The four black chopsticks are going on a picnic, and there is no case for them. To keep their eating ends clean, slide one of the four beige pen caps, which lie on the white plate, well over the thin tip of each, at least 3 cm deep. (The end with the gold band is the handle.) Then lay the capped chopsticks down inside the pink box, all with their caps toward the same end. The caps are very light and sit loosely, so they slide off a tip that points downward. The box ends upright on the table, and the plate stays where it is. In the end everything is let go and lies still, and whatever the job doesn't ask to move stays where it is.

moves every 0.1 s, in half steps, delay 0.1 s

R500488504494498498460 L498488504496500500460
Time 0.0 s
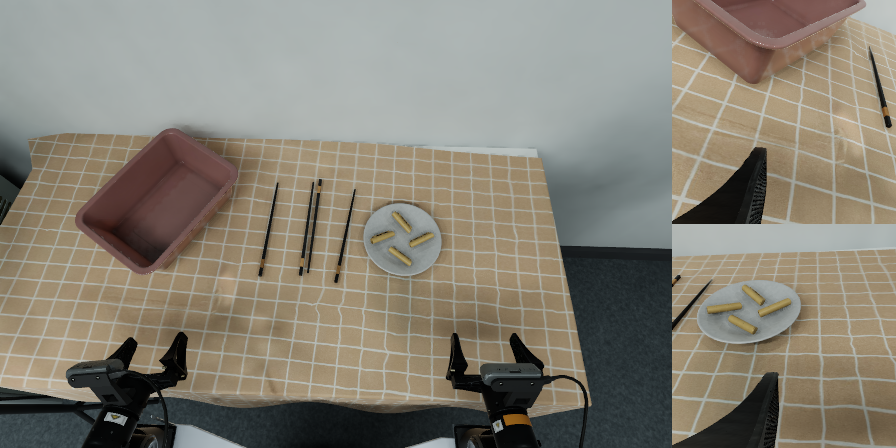C566 R566688279498538592600504500100 L421690278510543590595470504100

R499476508488496493460 L499476508488498502460
R498456521479494487460 L495458522481496503460
R497444532475492483464 L496448531477496503460
R496444546472488479477 L503448545474500504469
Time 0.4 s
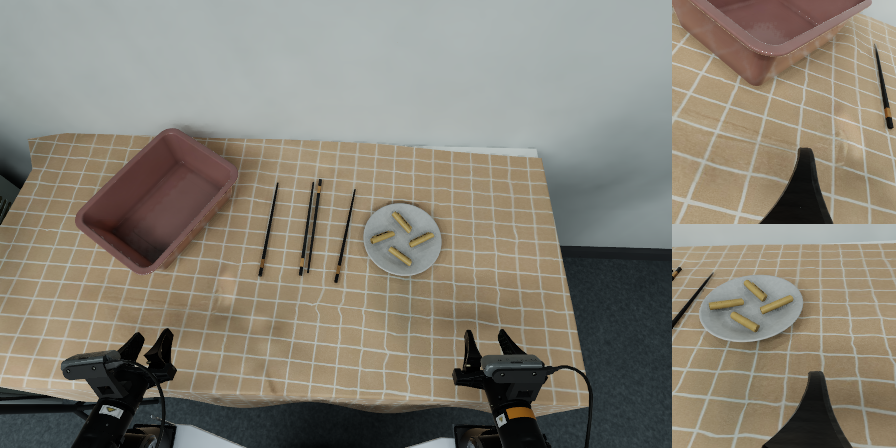C566 R565685280497544590600503501053 L421687279509548587596471506053

R492450555470486479492 L508452553472502503486
R486460568470482479500 L520464565472508505500
R483468575469480480500 L533472571471512507500
R477482586469476480500 L542484579471514507500
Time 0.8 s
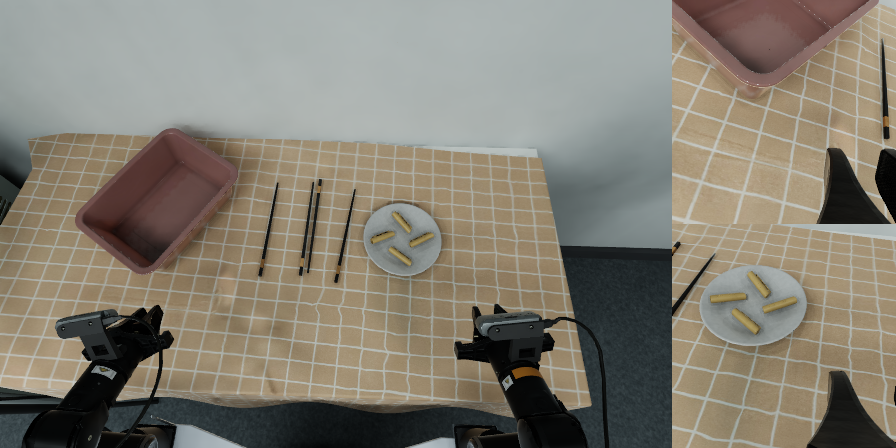C566 R563675289496560580599493510031 L422678289508562578596475509023

R472490590470476483500 L547492583471514507500
R468506595470476483500 L554506588472514510500
R467516599469476485500 L560518589472514510500
R461534601469476485500 L566534589474514511500
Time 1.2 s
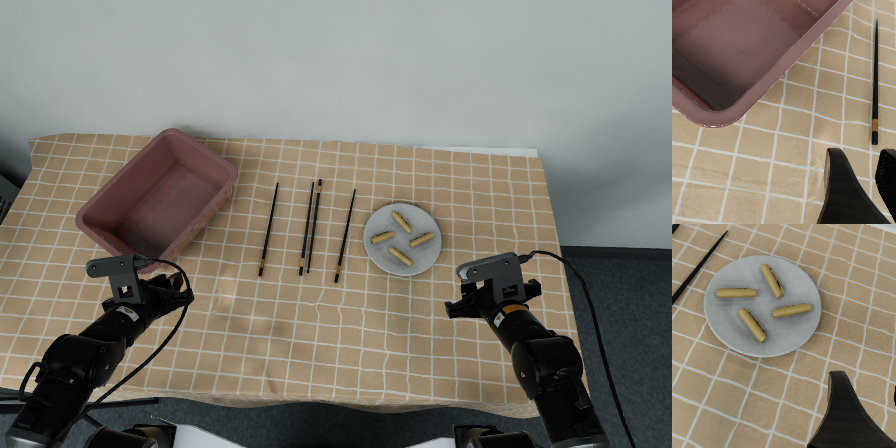C566 R559674304493574567596486525031 L430677303511575565598481505023

R459544602469474485500 L571544589473514512500
R455562600469474485500 L577560585475514513500
R453572600471472487500 L580570582475514513500
R451590594471472487500 L583586575476514516500
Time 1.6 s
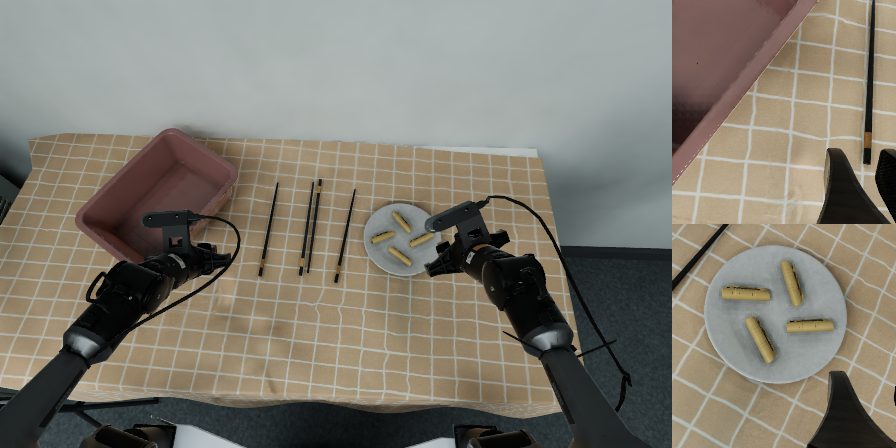C566 R552682322491585552590485540031 L442685319511585552599488499023

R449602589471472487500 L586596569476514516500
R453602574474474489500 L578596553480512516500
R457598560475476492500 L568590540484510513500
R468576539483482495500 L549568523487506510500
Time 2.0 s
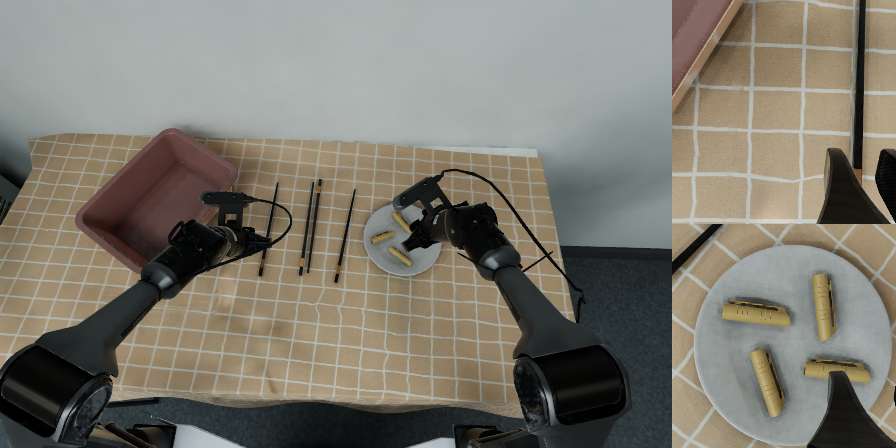C566 R545699336491593536582487555031 L456702330507592540600496492023

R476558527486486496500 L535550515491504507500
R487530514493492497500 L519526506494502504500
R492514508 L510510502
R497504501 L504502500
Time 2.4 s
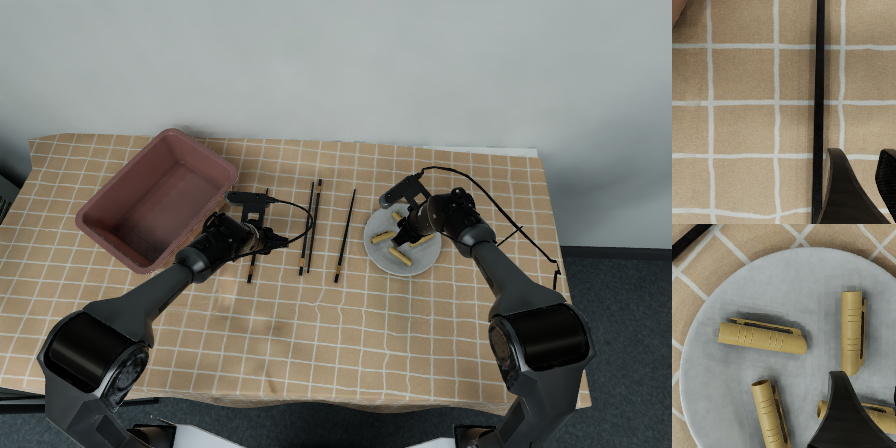C566 R542708340490595529578489561031 L461710333505594535599498490023

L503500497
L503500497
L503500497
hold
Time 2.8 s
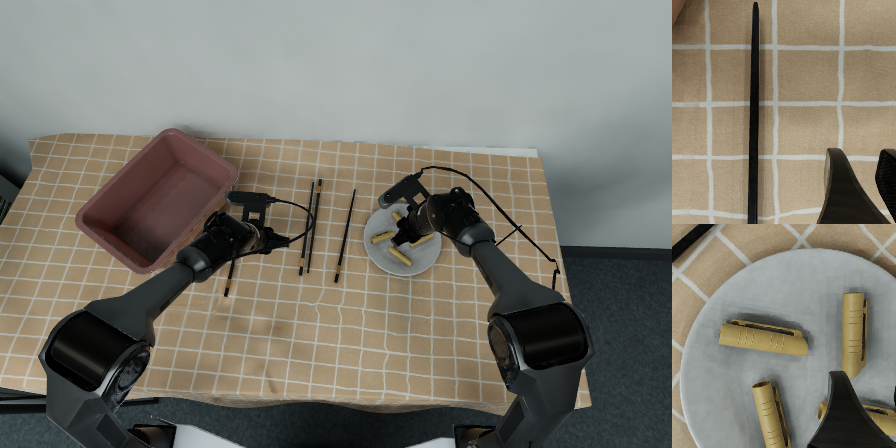C566 R541708340490595529578489562031 L461710333505594535599499489023

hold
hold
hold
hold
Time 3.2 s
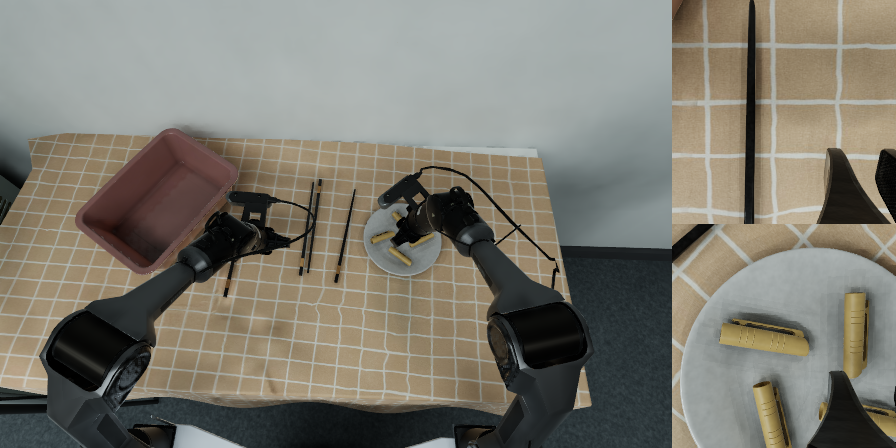C566 R541708340491595528578489562031 L461710333505594534599499490023

R495510511 L474502480
R489518521 L450506459
R486528529 L419508435500502500500
R484532532497500501500 L398506424
R489530526 L421520447
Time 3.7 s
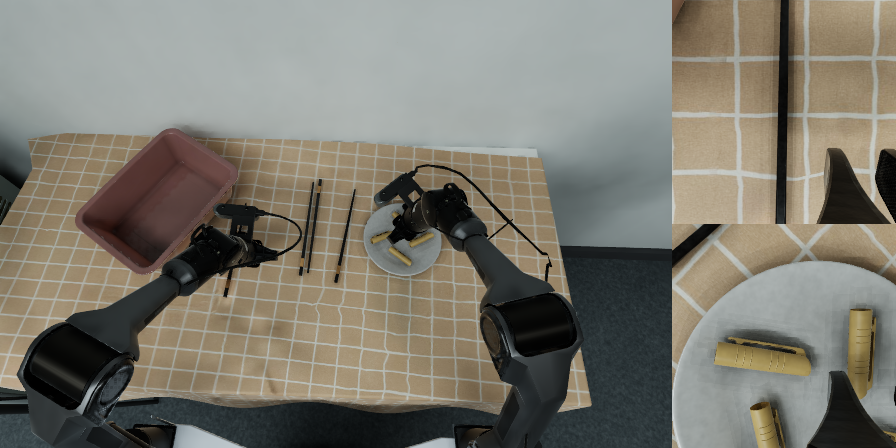C566 R539712343490596527577490563031 L453712324503594533599500489023

R494526519 L451536473
R498522510 L480540496
R499520508 L493538506
R499510508 L496528505
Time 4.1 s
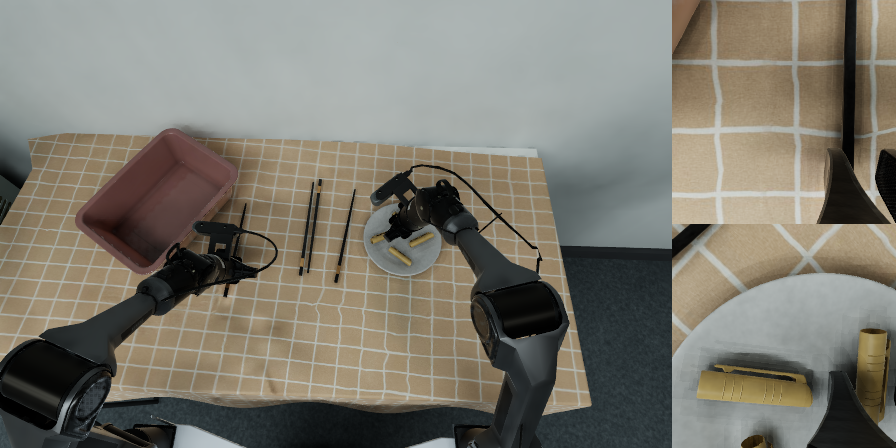C566 R539717345491596525577491563031 L445716319504594533599500489023

R499506508 L497516503
R498508506504500502490 L496508500502500501491
R498508506504500502490 L494508498499500502491
R500508504502502501495 L494508498
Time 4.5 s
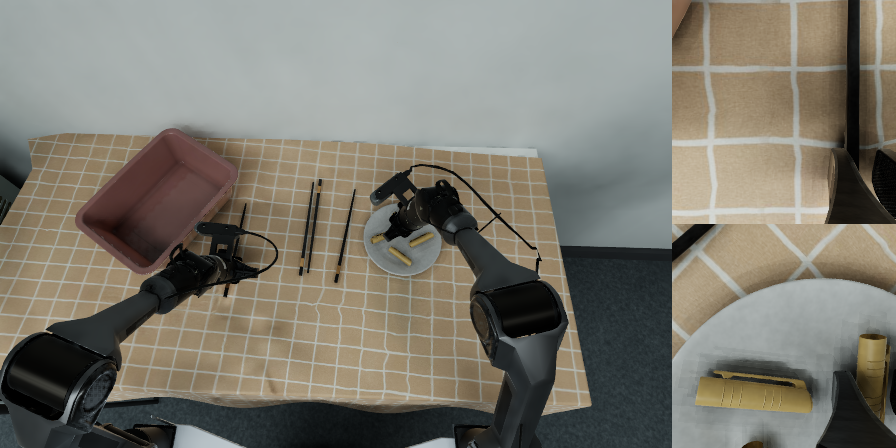C566 R538717346490596527577490563024 L445718320505594535599499488017

R502508501 L493508495
R502508496498502499486 L495508496498500499486
R502508496500500500486 L495508496498500499486
R502506496498500499492 L494508493
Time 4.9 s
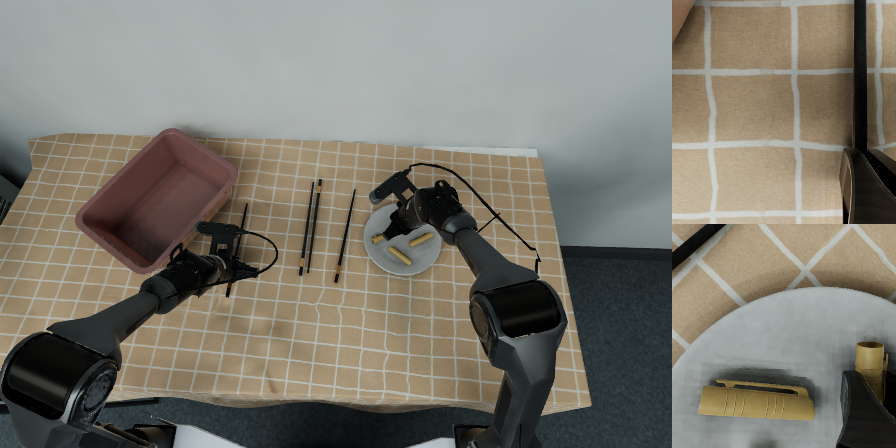C566 R538717347490596528577490563016 L445718321505593535599499488005

R502506496498500499493 L494506493
R502506496498500499493 L496506494
R502482494 L496480494
R502456494 L496454494
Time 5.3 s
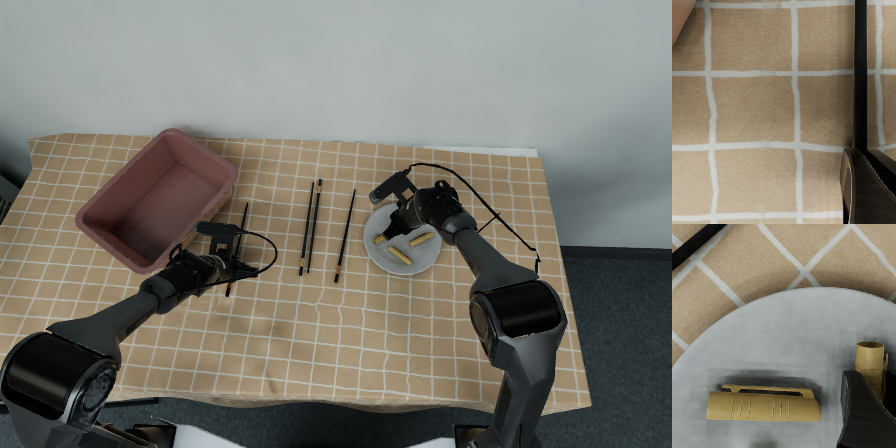C566 R538717347490595528577489563016 L445718321505593536599499488005

R492438473497474497490 L520436467499514502496
R484418452496446494490 L549422447504528500496
R474422439502418490490 L581436428508546497496
R469442426504404491490 L596460408506556496496
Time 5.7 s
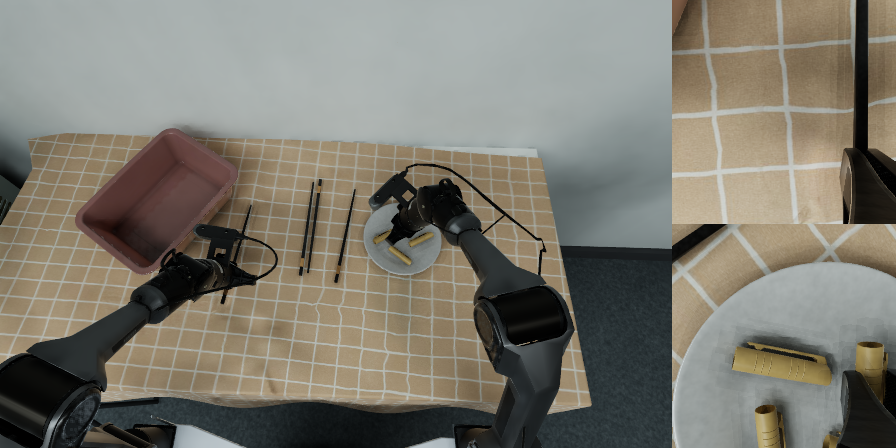C566 R537712342489597523565490575016 L447712314506594532598501479005

R465462418503396488490 L602474398506560496496
R464468415505394489490 L603476396507562494496
R464468415507392490490 L605474401508562492496
R464466415508392491490 L607474402508562491496
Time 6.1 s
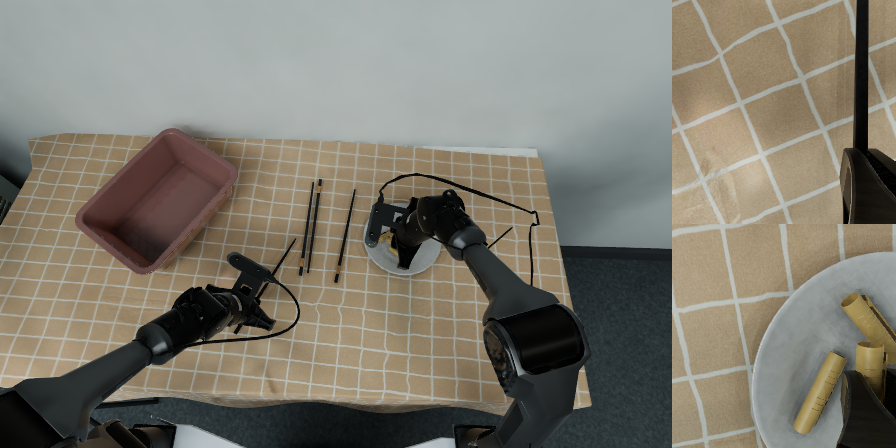C566 R533709329484597515515487598016 L462710296516595528585501448005

R465468418510396491490 L598474413508554491496
R466468421509402493490 L589474425508548491496
R460478431508426497490 L568476447507534490496
R454486439507446499490 L556476461507526490496
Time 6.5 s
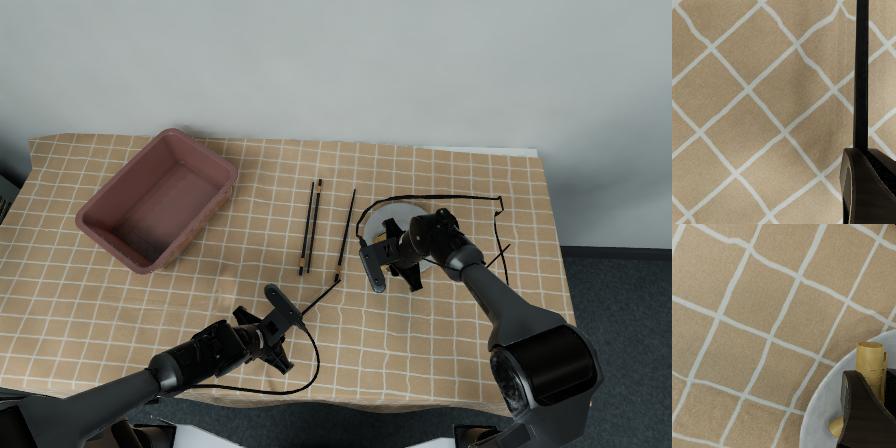C566 R528707316482598509460484590016 L475709281524594522566501425005

R454490454506472502490 L539478480504514491496
R459488468506486502490 L527478492504508491496
R472482488507496505490 L522478500504504491496
R483478499507500505490 L521478502506502492496
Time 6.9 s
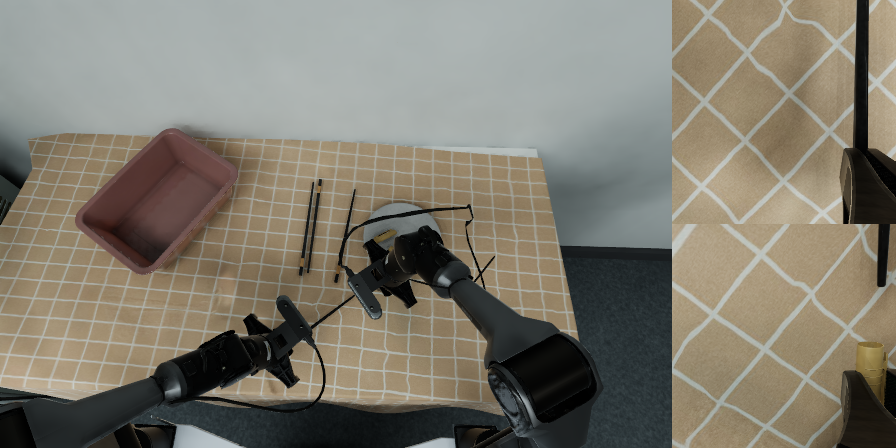C566 R522709308482598505444486582016 L478709277527594520560500420005

R491476505505500504490 L518478503506502492496
R493476506505500504490 L518478503506502492496
R496476505505500504490 L516480504505500493496
R494476504505500504490 L514486504502500494496
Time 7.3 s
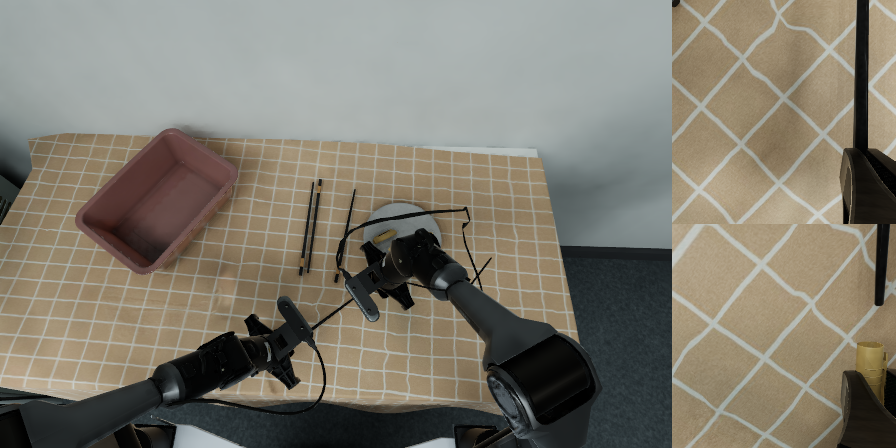C566 R521710307482598505444486581016 L479708277528594521559500419005

R494480504 L509490504
R497486503 L505494504
R498490504 L501496503
R498494504
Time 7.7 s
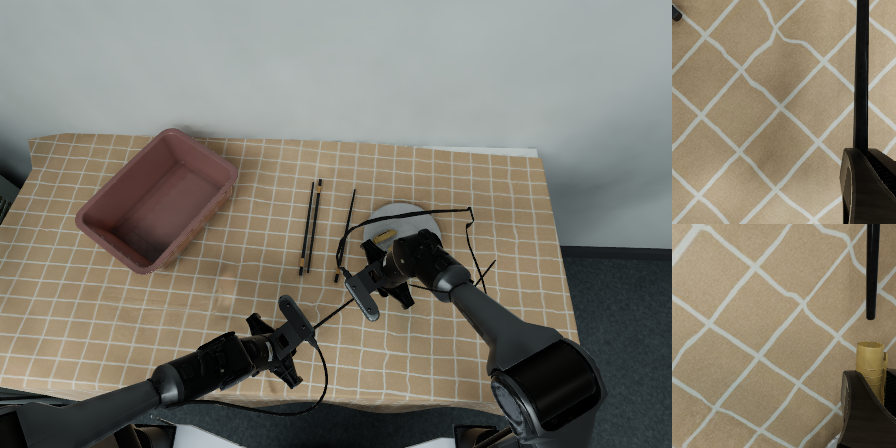C566 R520707308480598507444483581016 L480707277530593522559500420005

R499496502
hold
hold
hold
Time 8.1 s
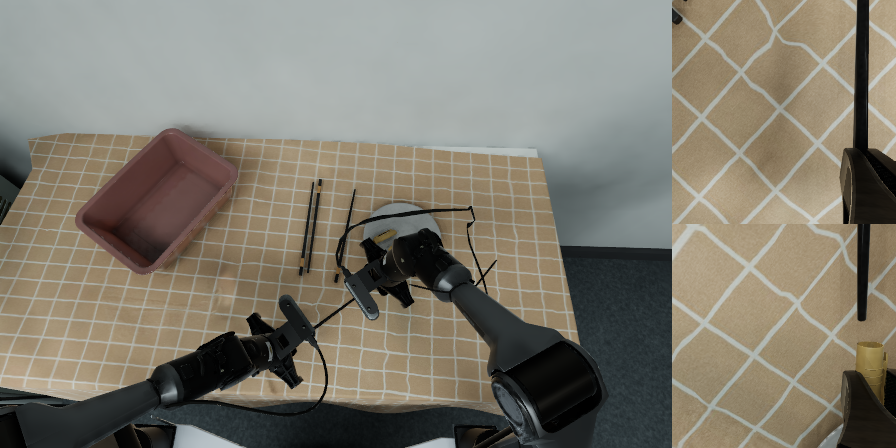C566 R520707308480598508444482581016 L481707277530593522559500419005

hold
R498504495
R498506490
R497506488
R497510486
R498510488
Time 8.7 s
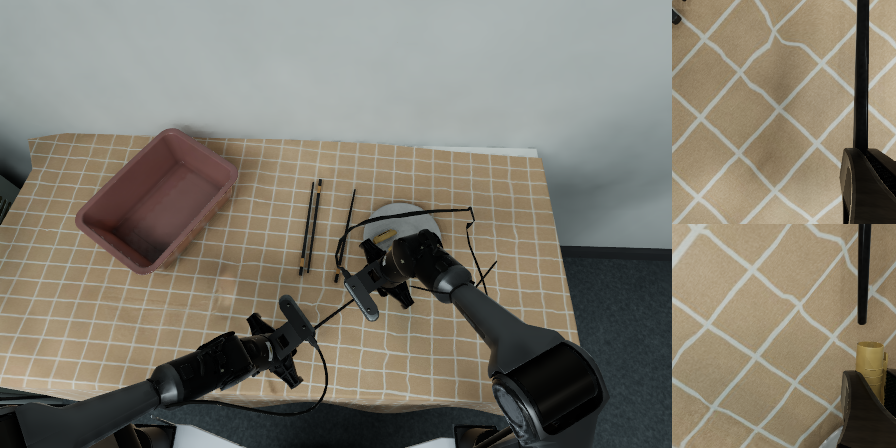C566 R520706307480598508444482581016 L481707277530593522559500419005

R501510492
R500508496
R501506498
R501506498
R501506498
R501506498
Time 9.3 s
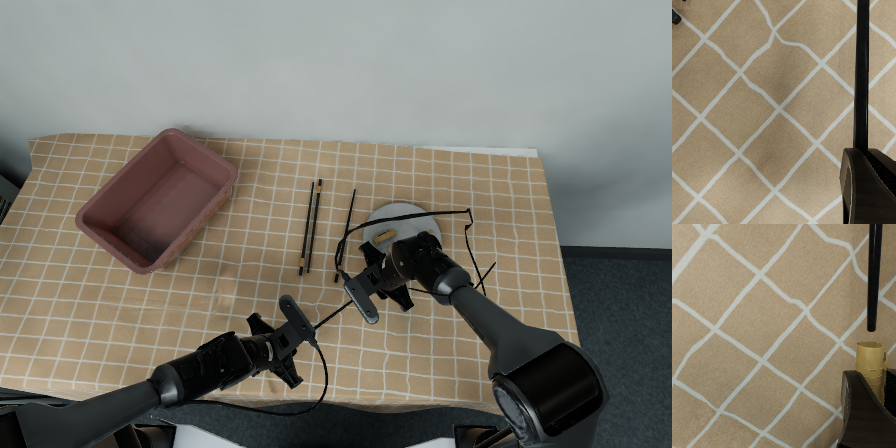C566 R520707306480598507444483581016 L481707277530593522559500419005

R501504498
hold
hold
hold
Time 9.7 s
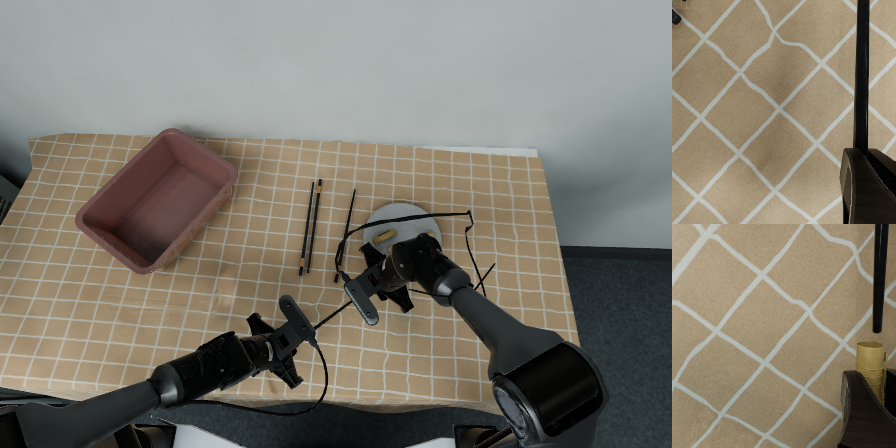C566 R520708306480598507444483581016 L481707277530593522559500419005

hold
R497494503
R495490507
R494488508
R495486511
R498492506
R500498500
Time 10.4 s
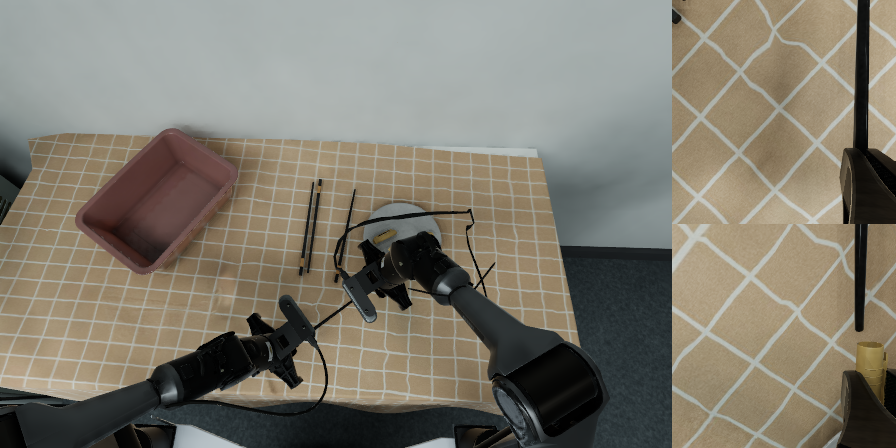C566 R519706307480598509445481581016 L481707277530593522559500419005

R502504496
R502506496
R502508494
R503510493
R502508494
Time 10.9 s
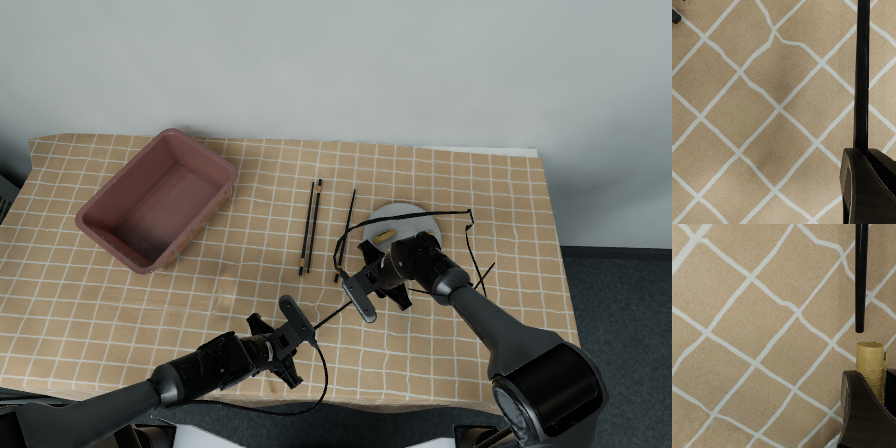C566 R519707307480598508445482581016 L481707277530593522559500419005

R503506499
R502504501
R503504499
R503504499
R502504501
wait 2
R500504500
R501504498
R501506498
R501506498
R501506498
